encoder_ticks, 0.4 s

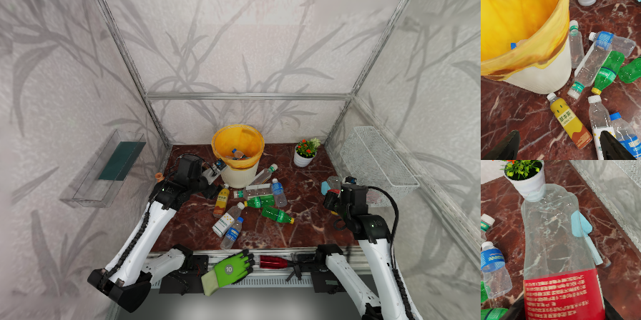R joints 2 38 52 -58 15 21, 205 -340 231, 70 -23 -68, -38 -92 -8, 51. L joints -25 62 74 -56 10 25, 255 153 301, 58 -46 -67, -74 -64 -20, 71. Camera -122 68 888, 64 -1 -77, -1 -100 1
2075,2482,2639,1383,2224,2290,51,1769,2751,2891,1413,2165,2336,71

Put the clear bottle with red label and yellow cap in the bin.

2169,2584,2742,1426,2152,2134,46,1735,2693,2795,1397,2128,2267,69
